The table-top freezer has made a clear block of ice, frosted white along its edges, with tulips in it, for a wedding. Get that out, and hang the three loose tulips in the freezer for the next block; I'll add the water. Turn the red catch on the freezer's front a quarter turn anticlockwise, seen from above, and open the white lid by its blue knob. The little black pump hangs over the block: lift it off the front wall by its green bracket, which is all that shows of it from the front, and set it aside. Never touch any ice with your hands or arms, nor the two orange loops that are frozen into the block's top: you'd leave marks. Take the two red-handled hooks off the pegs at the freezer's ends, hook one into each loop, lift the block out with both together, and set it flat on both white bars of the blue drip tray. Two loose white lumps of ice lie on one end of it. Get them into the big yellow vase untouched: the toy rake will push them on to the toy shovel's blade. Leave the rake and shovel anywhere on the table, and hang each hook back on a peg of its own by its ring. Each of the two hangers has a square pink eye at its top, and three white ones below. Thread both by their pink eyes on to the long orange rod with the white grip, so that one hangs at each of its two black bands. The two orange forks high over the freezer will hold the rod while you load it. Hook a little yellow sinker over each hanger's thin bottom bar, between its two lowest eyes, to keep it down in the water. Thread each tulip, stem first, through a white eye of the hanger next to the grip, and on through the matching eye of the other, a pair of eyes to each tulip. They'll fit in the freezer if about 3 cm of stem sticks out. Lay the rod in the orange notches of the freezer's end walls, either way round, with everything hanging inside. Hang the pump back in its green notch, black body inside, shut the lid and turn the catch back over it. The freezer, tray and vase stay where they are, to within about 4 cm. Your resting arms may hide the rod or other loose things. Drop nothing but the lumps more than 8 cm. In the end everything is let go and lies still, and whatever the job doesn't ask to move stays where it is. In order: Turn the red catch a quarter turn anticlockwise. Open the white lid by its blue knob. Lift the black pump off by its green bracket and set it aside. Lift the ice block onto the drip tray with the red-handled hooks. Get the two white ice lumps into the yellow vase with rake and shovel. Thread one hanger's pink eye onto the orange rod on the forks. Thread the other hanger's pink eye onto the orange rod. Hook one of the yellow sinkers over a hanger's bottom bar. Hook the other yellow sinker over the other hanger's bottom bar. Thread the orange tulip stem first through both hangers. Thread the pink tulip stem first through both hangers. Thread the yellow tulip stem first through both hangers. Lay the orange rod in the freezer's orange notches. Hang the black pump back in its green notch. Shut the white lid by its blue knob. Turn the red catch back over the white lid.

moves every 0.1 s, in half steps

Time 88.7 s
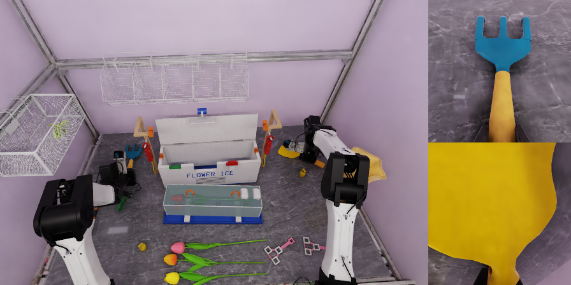C548 R605703401527594523549466580020 L404703385492557582600500510024

R500458502 L500466498
R500432502 L500440498
R489412489506506500490 L498404496
R477406475506514502490 L496374498502502502490
